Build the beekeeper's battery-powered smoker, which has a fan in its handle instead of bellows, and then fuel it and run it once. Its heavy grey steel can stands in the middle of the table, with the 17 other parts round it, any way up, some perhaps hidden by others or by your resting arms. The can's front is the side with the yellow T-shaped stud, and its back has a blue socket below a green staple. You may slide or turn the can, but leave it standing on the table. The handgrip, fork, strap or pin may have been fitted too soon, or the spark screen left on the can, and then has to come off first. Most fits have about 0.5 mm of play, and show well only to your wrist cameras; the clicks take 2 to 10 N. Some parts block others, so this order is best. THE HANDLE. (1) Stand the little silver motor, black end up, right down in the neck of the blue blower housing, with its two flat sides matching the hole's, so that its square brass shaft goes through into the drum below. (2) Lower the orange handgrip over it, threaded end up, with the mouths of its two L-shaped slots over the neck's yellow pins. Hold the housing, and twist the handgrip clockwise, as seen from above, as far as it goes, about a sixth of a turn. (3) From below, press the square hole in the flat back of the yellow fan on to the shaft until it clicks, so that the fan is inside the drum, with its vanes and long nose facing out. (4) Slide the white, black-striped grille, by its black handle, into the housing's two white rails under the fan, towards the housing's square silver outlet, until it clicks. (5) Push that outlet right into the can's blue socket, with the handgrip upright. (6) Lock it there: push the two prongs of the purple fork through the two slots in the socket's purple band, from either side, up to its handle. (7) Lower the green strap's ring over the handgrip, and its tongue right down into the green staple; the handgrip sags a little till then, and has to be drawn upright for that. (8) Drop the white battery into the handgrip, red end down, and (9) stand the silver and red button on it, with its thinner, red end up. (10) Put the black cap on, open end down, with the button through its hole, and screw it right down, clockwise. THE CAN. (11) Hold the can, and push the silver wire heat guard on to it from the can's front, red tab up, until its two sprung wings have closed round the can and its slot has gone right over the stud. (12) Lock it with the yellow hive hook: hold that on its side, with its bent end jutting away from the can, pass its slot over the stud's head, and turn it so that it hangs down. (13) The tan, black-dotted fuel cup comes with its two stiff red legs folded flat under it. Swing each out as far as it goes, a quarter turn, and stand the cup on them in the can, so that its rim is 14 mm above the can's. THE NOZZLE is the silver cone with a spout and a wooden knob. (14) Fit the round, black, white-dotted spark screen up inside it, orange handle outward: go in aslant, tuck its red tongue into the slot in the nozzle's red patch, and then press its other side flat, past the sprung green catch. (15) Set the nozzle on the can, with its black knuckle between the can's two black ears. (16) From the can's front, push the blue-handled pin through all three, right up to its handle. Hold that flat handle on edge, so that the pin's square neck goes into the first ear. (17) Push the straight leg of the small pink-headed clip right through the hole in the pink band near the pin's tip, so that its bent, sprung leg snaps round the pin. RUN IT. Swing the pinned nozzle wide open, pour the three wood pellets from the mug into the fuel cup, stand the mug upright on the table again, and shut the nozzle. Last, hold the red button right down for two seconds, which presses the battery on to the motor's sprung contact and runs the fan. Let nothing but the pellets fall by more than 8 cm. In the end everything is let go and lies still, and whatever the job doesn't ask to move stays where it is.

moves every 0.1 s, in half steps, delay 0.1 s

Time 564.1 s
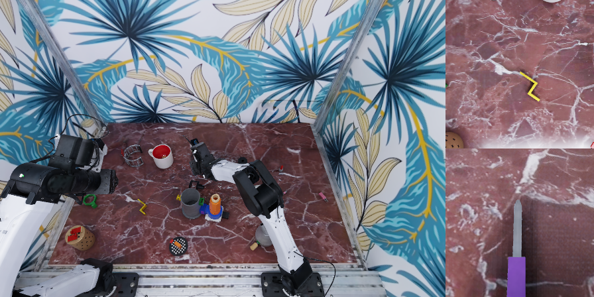C551 R473717403470572563590499544009 L416650336500588547600498502052

R500500497499500498491
R500500497499500498491
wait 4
R500492497
R499482498
R500456500
R500430500
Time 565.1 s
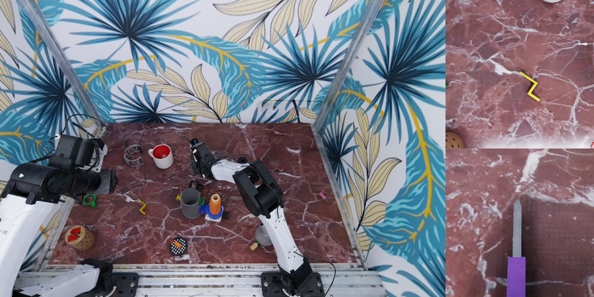C551 R473717402471573562590499544009 L416650336500588547600498502052

R500388500
R498348501505500503491
R498304501508500507491
R498282501508500507491
R505298483505502503491
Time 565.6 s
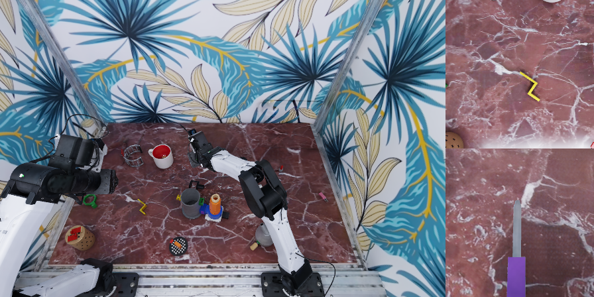C551 R473704403472574561590498544009 L416650336500588547600498502052

R511328463500506500491
R520388420495514497491
R517428388495522497491
R519462351495530497491
R520482337497538500491
